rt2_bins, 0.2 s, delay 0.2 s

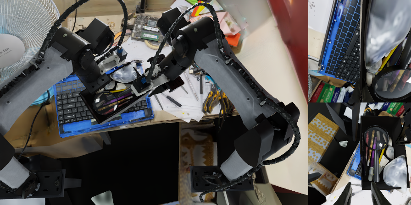R 244 -56 214, -25 51 -82, 82 56 10, 32. L 285 92 154, 6 -11 -99, -81 -59 2, 2. Camera -5 -8 875, 30 -9 -95, -3 -100 9

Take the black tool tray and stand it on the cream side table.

0 128 128 128 128 128 128 171 128 128 128 128 128 128 255
